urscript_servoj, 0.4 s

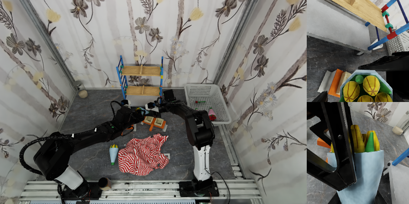R joints 17 119 84 -18 -63 -71, 410 -22 137, 0 93 -36, 94 13 33, 33. L joints -39 94 55 10 -8 -49, 382 17 160, 75 -46 -48, -10 -79 61, 74. Camera -123 -67 891, 63 0 -77, -1 -100 0
servoj([0.2896, 2.0739, 1.4684, -0.3216, -1.1009, -1.2377]) # right
rq_move(165) # right
servoj([-0.6806, 1.6354, 0.9608, 0.1706, -0.1381, -0.8543]) # left
rq_move(57) # left

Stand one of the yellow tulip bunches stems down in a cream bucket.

rq_move(193) # right
servoj([-0.6810, 1.6656, 1.0031, 0.1848, -0.1579, -0.8386]) # left
rq_move(56) # left
